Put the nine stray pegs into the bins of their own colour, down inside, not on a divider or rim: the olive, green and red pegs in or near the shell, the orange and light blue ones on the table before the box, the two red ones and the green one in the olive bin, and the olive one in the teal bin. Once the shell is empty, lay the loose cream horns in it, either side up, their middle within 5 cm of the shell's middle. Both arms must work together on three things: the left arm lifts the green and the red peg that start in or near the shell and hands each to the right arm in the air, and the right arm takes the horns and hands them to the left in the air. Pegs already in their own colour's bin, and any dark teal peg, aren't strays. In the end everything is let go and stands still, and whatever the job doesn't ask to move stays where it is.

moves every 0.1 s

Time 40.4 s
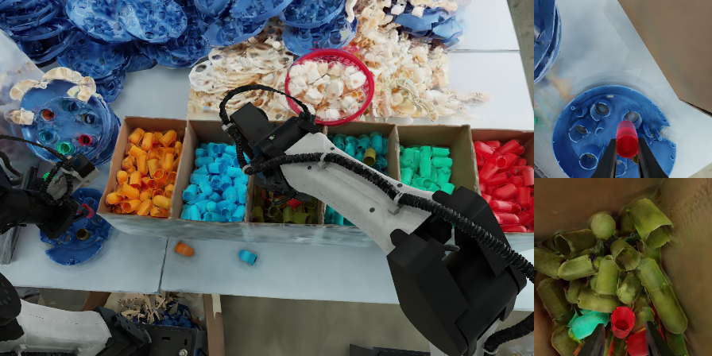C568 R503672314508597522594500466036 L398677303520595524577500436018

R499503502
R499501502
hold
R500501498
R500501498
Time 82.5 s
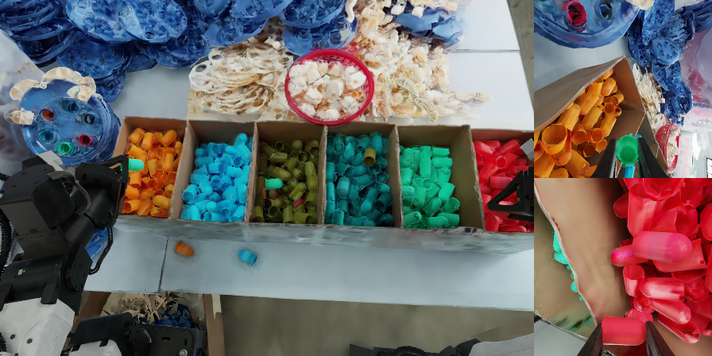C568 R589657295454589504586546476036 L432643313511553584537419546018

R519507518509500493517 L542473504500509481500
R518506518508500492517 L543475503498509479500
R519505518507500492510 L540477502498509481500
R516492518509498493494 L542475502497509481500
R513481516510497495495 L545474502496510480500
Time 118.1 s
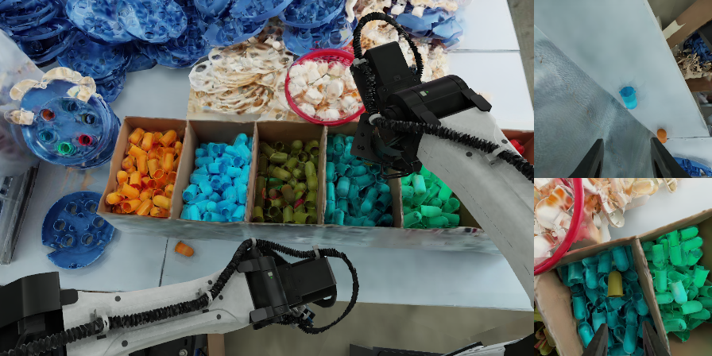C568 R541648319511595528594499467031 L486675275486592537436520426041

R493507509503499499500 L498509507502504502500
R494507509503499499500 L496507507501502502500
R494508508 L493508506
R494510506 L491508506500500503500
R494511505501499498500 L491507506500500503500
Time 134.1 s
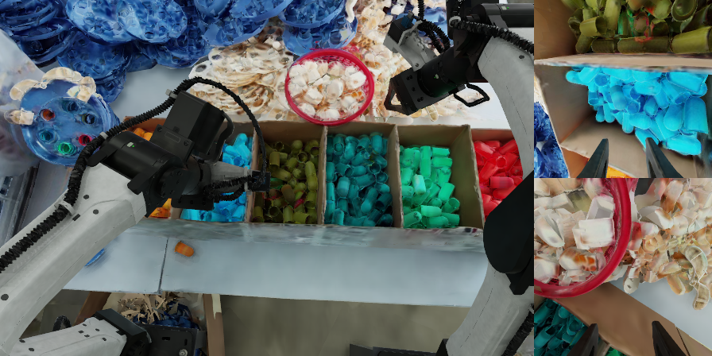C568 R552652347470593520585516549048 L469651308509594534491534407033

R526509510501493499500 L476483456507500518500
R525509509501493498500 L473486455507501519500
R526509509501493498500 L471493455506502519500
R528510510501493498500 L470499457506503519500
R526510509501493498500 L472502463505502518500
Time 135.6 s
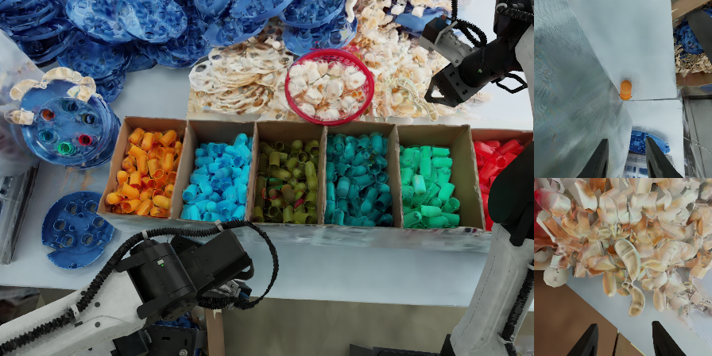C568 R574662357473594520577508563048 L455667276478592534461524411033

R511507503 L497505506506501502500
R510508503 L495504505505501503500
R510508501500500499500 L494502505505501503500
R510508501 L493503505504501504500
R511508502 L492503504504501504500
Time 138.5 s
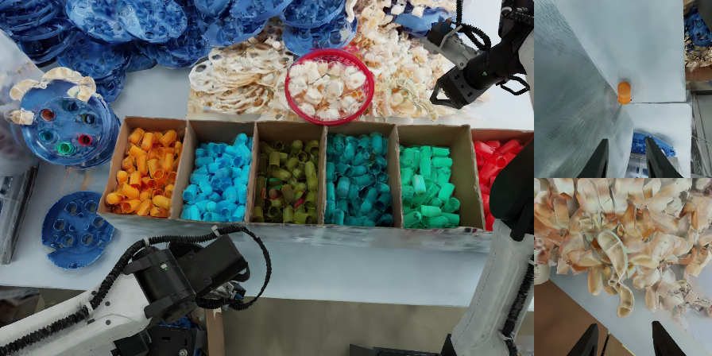C568 R578666358474594520577507564048 L452674278475589538458526413033

R501515506500500497500 L504521516502501497500
R500522507 L503526517502501498500
R499523505 L503526517502501497500
R496524502 L505524517503501496500
R494522499 L506521517503501496500
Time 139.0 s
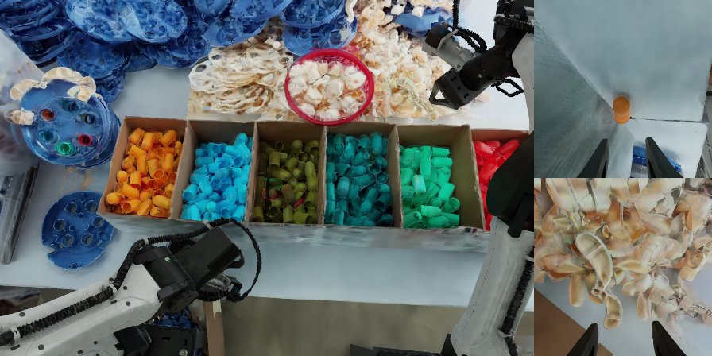C568 R580671361477595523577504563048 L449684281474589538458525413033

R493521496496500500500 L507519516503501496500
R493516496497499500500 L507514514502500496500
R493516496496500500500 L506512511502500496500
R493516495496500500500 L505510509501500497500
R493516494496500501500 L503509506
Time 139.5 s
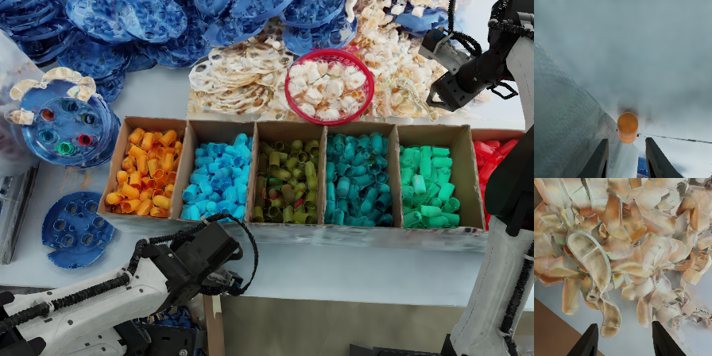C568 R579674362478595523577503564048 L449689284475588539457526413033

R493517494496500501500 L502509505
R493517494496500501500 L502510505
R493518494496500501500 L502510504
R492519493496500501500 L502510503499499498500
R492520492496500501500 L503508503
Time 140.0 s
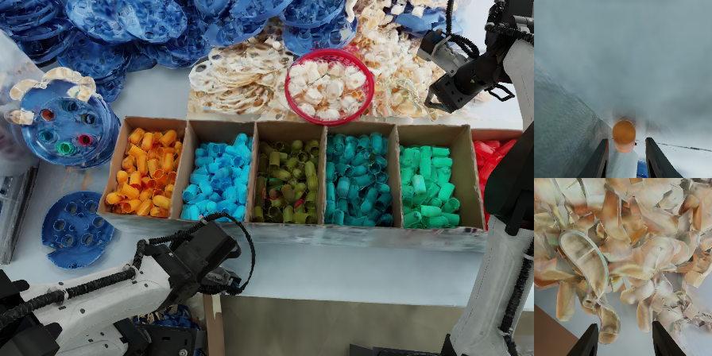C568 R579675363478595523577503564048 L448691284474588539457525413033

R492519492495500501500 L502507502499499499500
R493514493496500501500 L502505502
R493511494497500501500 L503504502
R493510494497500501500 L503504502
R493510494496500501500 L503504502
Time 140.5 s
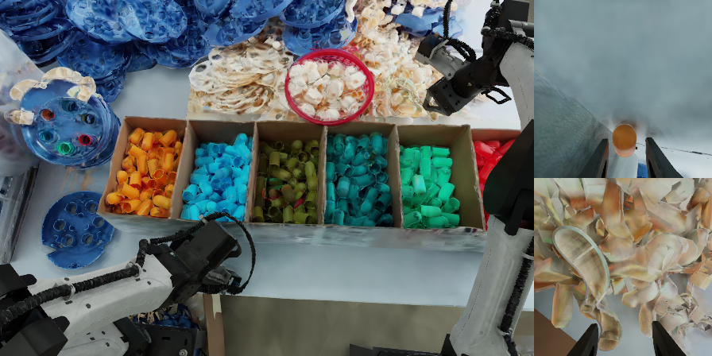C568 R579678362478595522577503564048 L448692285474588539457525413033

R493509493496500501500 L503503502
R494509493496500501500 L503502502
R496508493497501501500 L503501502
R498505496 L503501501
L502501500
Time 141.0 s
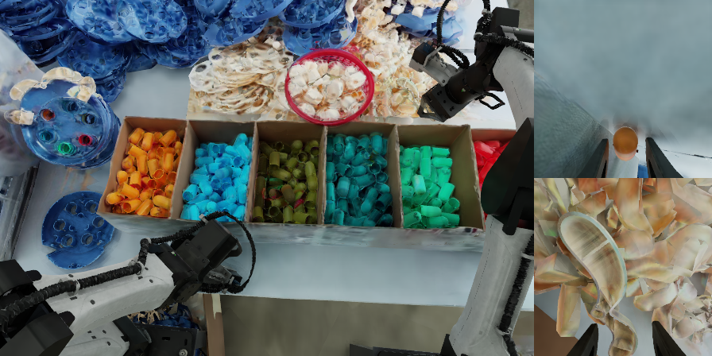C568 R577681360477596518577507564048 L448692285474588539458525413033

R501496503
R501496503
R501496503
R501496502
R501496502
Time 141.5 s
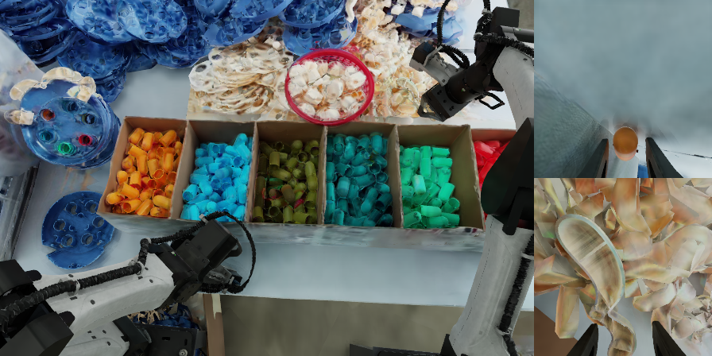C568 R577681360477595519577507563048 L448692285474588539458525413033

R501496501
R501496501
R501496501
R501496501
R500495501
R500494501 L501502500
R500494501500499500495 L501502500499500499495
R500494501500500500495 L501502500499500499495
R500494501500500500494 L501500499499500499494
R500497499500499500494 L502500499499500499494
R500498499499499500494 L502500500500500499494
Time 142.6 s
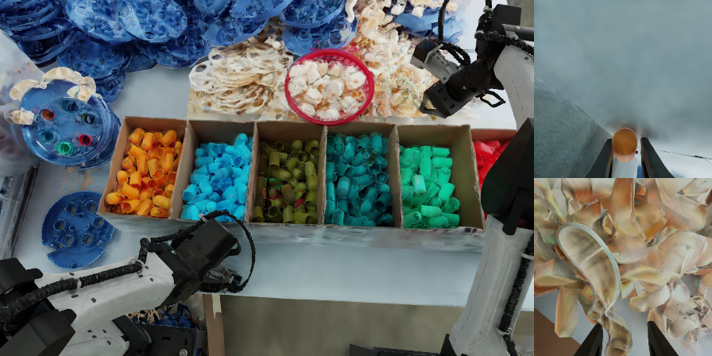C568 R577680361477595520577505563039 L448693285474589538458525413023

R500498499499499500494 L502499500500500499494
R500499499499500500494 L502499501500500499494
R499503496498500500494 L501499501500500499494
R499505494497500500494 L501499501501500499494
R499505495498500500494 L502499501501500499494
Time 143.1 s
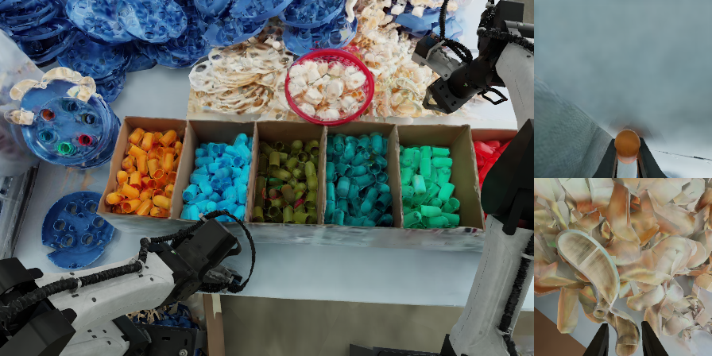C568 R577678362477595521577504564028 L448693285474589538458525413016

R499505496498500500494 L502499501501500499494
R499504497498500500494 L501499501500500500495
R499504497499500500494 L501499500500500500507
R500504498499500500494
R500504499500500500494 L502499501
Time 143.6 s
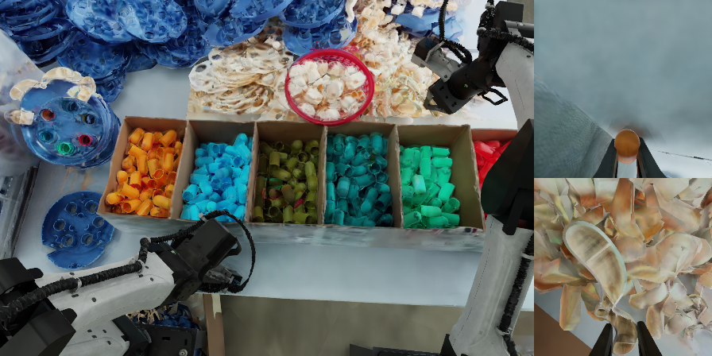C568 R577678361477595520577505564022 L448693285474589538458525413016

R500504499500500500495 L501499501
R499504499500500500494 L502499501
R499504499499500501495 L501499501
R499504499499500501495 L501499501
R499504499499500501507
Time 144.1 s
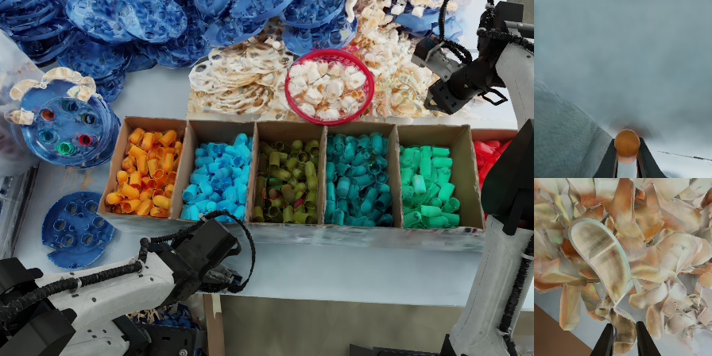C568 R577678361477595520577505564021 L448693285474589538458525413016

R500503500 L502499501
R500503500
R499503500
R499503500
R500503500
R499503500
R499503500
R499503500
R500503500
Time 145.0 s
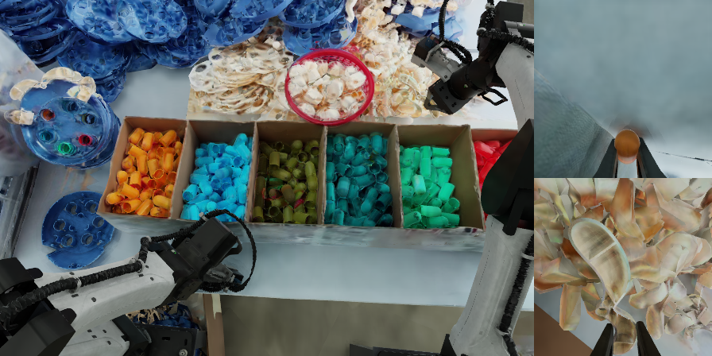C568 R577678361477595520577505564021 L449693285475589537459525412016

R500503500
R500503500
R500503500
R500501498 L496497496499500502500
R500498497 L494494491498499503500
R500493495498500501500 L496485488498499503500
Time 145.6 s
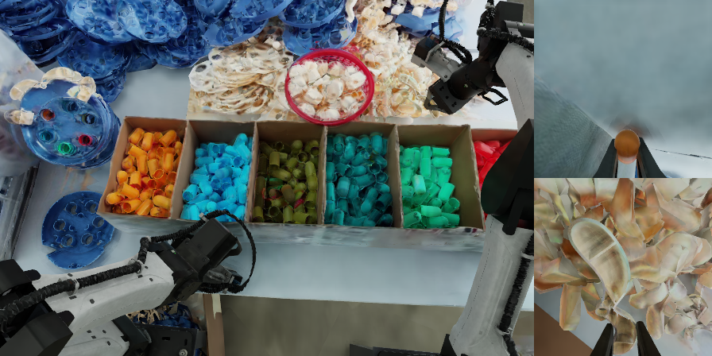C568 R577678361477595520577505564021 L448692284474590536459524412016

R500488493 L499477487
R502478494 L500474487498498500500
R503468495500500500500 L498475485496497500500
R503458501507499499500 L497475481491495498500
R503450506513498499500 L499473478488493495500
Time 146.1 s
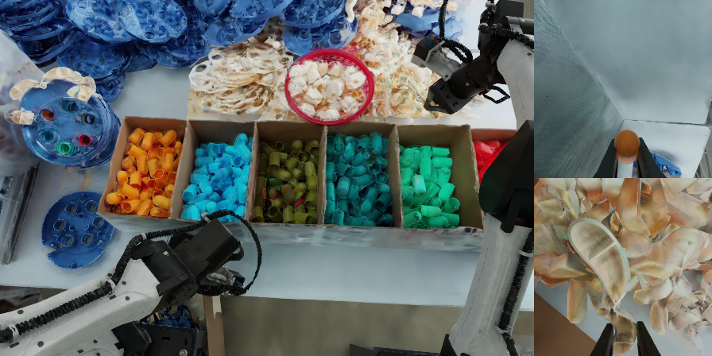C568 R577678360476596516577508564021 L451682282476590536461526411016

R500440508519497498500 L500467478485491492500
R496425511525496498500 L500463477484490490500
R498425514525497497500 L496476480486492494500
R500431519523497497500 L494490481488496497500
R497433519525497497500 L493484483486494495500
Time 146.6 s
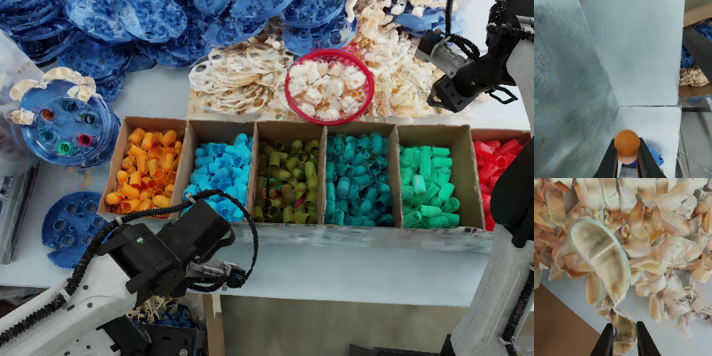C568 R576670359476594524576503565021 L452670278484596523473518406016

R492433514525496498500 L496468488485489490500
R486425512529494498500 L499453499487487485500
R488424516528495498500 L500466497490492488500
R490431518525495497500 L498486490490499494500
R488433517526495498500 L498485489488498493500
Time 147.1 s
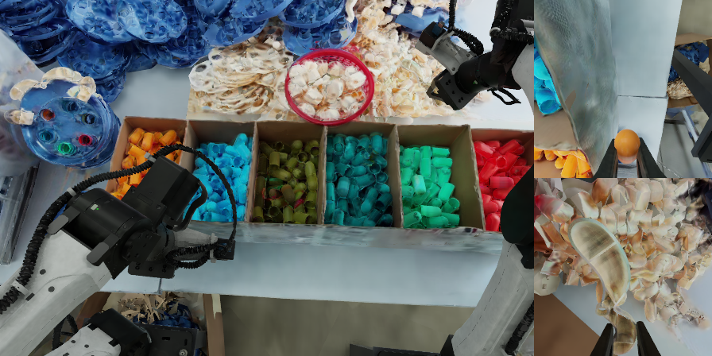C568 R573663359475590535574495567021 L451657281493599513490513401016

R484436511526494498500 L497476503489493489500
R480430508528493498500 L497468518491488486500
R485429513527494498500 L500480512492494489500
R488430515527495498500 L502489503492498491500
R489434513526495498500 L500493508492496491500
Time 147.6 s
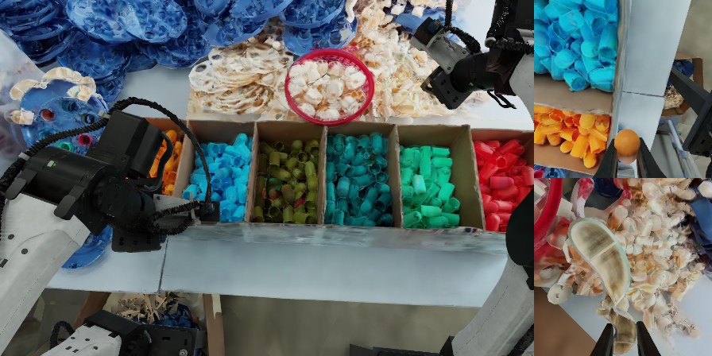C568 R568657359473585544572487569021 L449647288503600507506507400016

R485437507526495498500 L497489522493491490500
R482433507527494498500 L496487533494489489500
R481429508529494498500 L495494535495488489500
R482427509530494498500 L493502534494488490500
R483429507529494499500 L491507534494487490500
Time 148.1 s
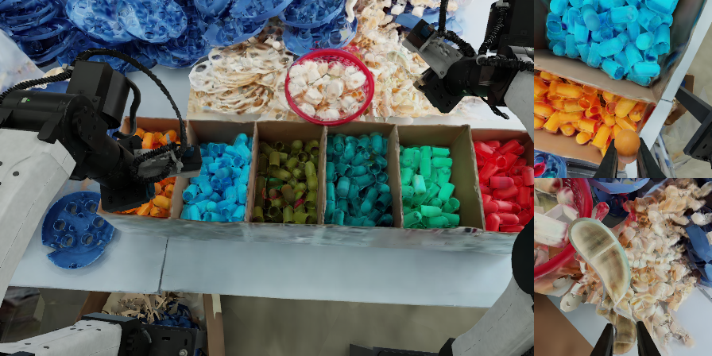C568 R563652358470580553569479570021 L444645302510599503525500403016

R487434507526495499500 L496506524496491492500
R487435506526495499500 L494508526497491493500
R486435504526495498500 L492510530498489493500
R484434502527494499500 L486514539497486493500
R486434503526495499500 L489512531498488494500
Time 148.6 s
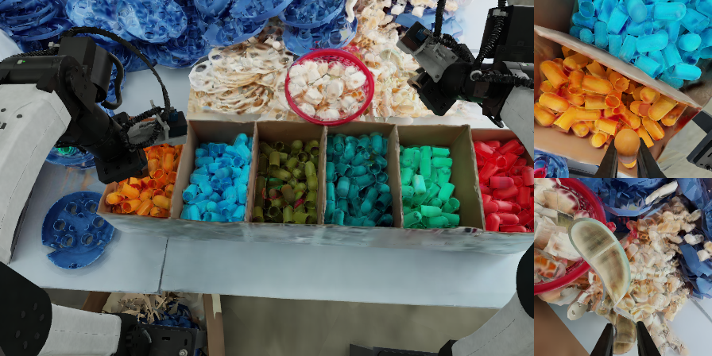C568 R559648357467573560566473570021 L438649313514599499539493408016

R485432502528494499500 L491517528499490495500
R485432501528494499500 L493519525500491495500
R483433499528494499500 L493522526500491496500
R487434502526495498500 L495517521500493496500
R486434500527495499500 L498514514500495496500
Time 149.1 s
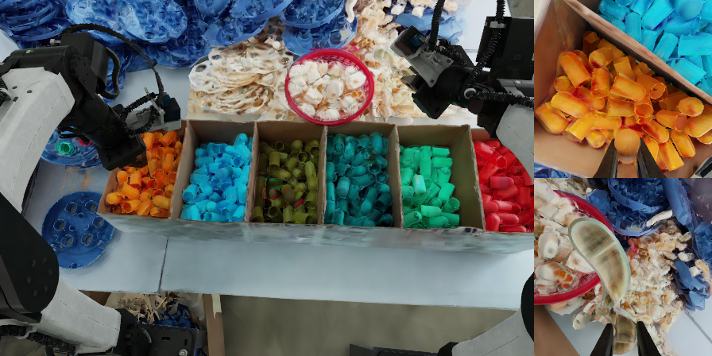C568 R554644355464566566564466569021 L435655320515599498548490413016

R486434498528494499500 L500512508500496496500
R485435495527494499500 L501514505499497496500
R487435498526495499500 L501513503499497496500
R488436498525495499500 L502512501498498496520
R490441497523496499500 L502511500498498496520
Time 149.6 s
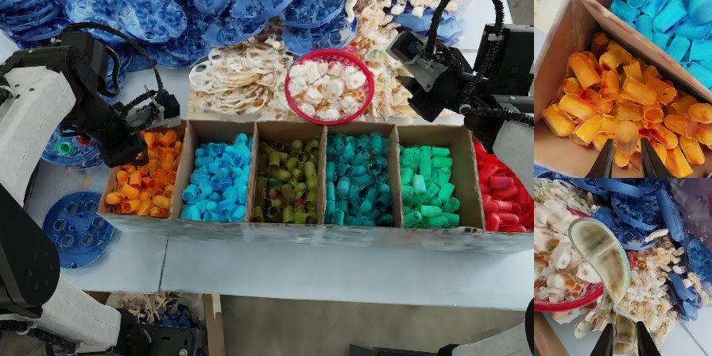C568 R551641354461560570562460568021 L434656322515599499550492414024

R489443494522496498500 L502511499498499496511
R489444494522496498500 L502511498498499496500
R489443493522496498500 L502510498498499496500
R491443495522496499500 L502510497497499497500
R493444497521497499500 L502507497498500498500
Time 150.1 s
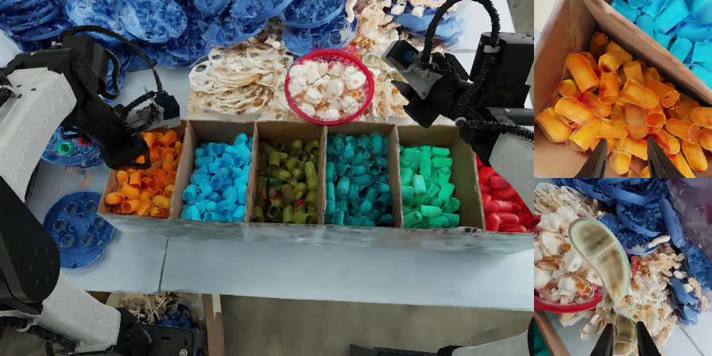C568 R549640351459557572560458568021 L434658322517598498551489414035

R494445499520497499500 L502503498
R495446499519498498500
R495447499519498498500
R495447498518498498500
R496447498518498498500
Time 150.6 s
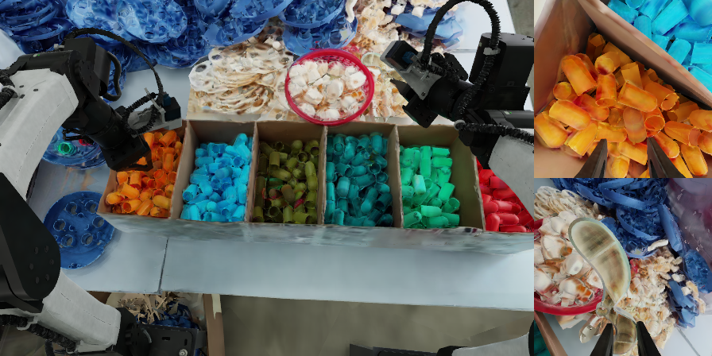C568 R548638351459554573559455567021 L435659322518598497551488415035

R497449499517498499500
R498459500514499499500
R499474500509499499500
R500488500504500500500
R500497500
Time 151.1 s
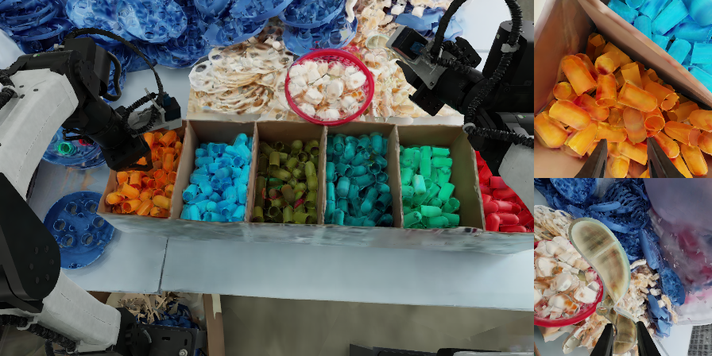C568 R547627351458544579558446561021 L435659322518598497551488415035

hold
R494492496507498500500 L504490497499497495510
R487483492513495501500 L508480494498494490510
R482479488516494501500 L514466492499490484505
R482474489518493501500 L519454493500487481500
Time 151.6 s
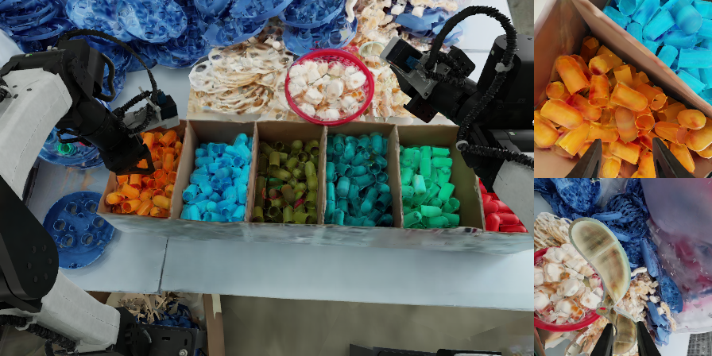C568 R543625348454537581556441559021 L436657320527596496554481418045

R487477493515495501500 L518454496502488484500
R488480492514495501500 L523450495502487482500
R487482490514495501500 L528450493501486480500
R489486491511496500500 L523459494500488483500
R488483490513496500500 L527457493500487481500
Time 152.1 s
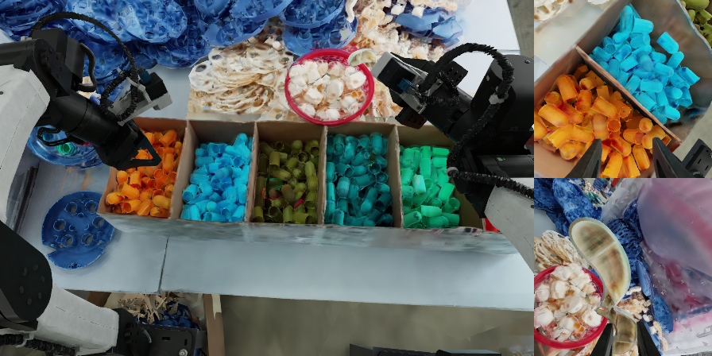C568 R538620343448524582552433553021 L443645319546589502560471426045

R487481489514496501500 L530455492499486479500
R490486491511497501500 L525461493499489483500
R489485490512497501500 L528460491497489481500
R489483488513497501500 L532459489495489478500
R491487490511497501500 L528465491496491482500
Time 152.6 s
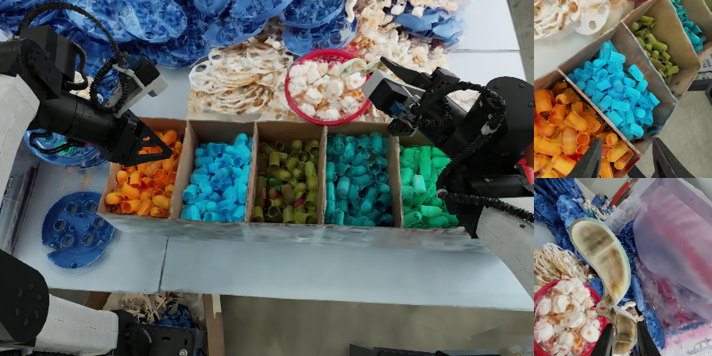C568 R533617338443513581550427546021 L451635317562578507563455436045

R490485489512497501500 L531462488494492481500
R489484488513497501500 L536460485492492479500
R491488489510498501500 L532466486493494482500
R490485488512497501500 L534463484491495481500
R490484487513497501500 L536462482488495479500
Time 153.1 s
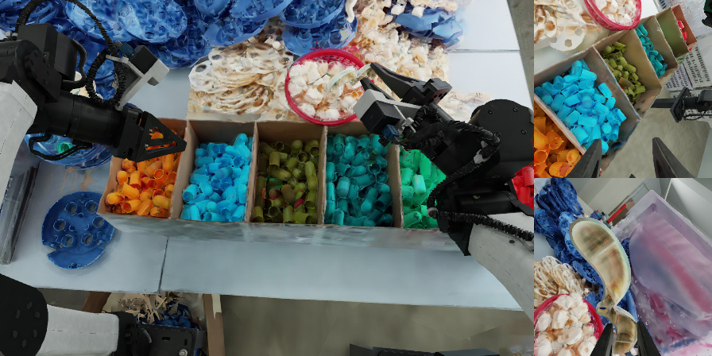C568 R528613333439502579548421539021 L460626314576565507558439446045

R491488489511498501500 L531467483489497482500
R489487487511498501500 L533464482487498481500
R489485486513498501500 L534460481486498480500
R492488488511499501500 L530463483488499483500
R492487487512499501500 L532458483488500483500
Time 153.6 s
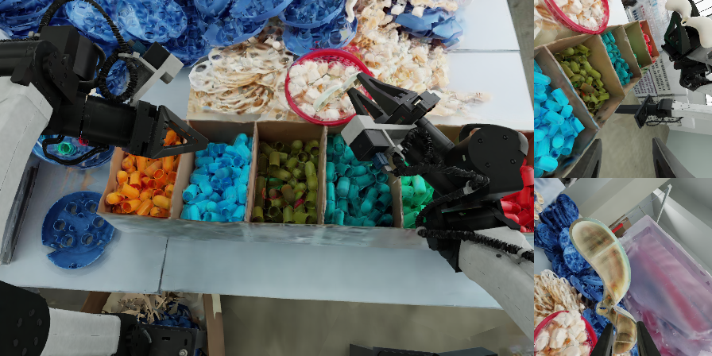C568 R522610327434491575546417531021 L470619310587550500546421460045

R491487485513499501500 L533454483487502482500
R492488486511500501500 L530456485489502484500
R491487485512500501500 L532455485488504483500
R491487485512501502500 L532459485487504484500
R491489486511501502500 L532461486487505485500
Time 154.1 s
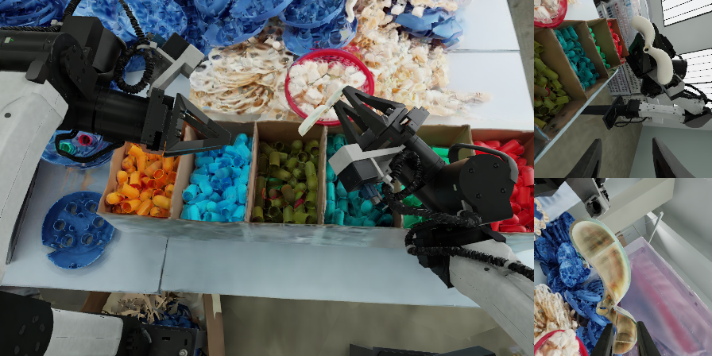C568 R516607319429481568544413522021 L481608305593535490531410470045

R493491488510502502500 L530468489489505487500
R497491491508504502500 L526473493491505489500
R499492493507505502500 L524477496493504491500
R501493496505505503500 L521479499496504492500
R503496501503506503500 L517482501499503493500
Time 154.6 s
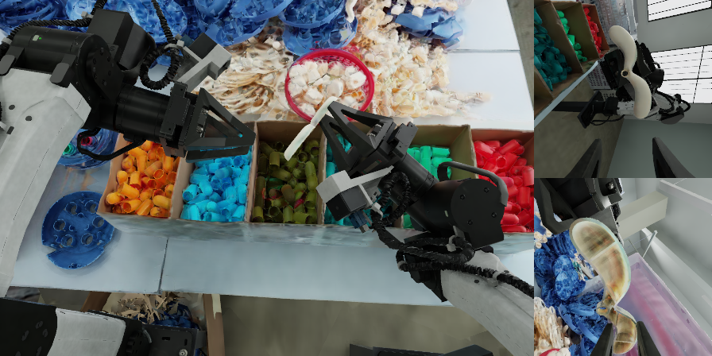C568 R511605312426474562544411515021 L489603301595526483522405480045

R503499503501506502500 L513485501500503494500
R503501503500505502500 L511488501501503494500
R502503502500505502500 L511489499501503495500
R502503502499505502500 L512490499501503495500
R501503502499505502500 L512491498501503495500
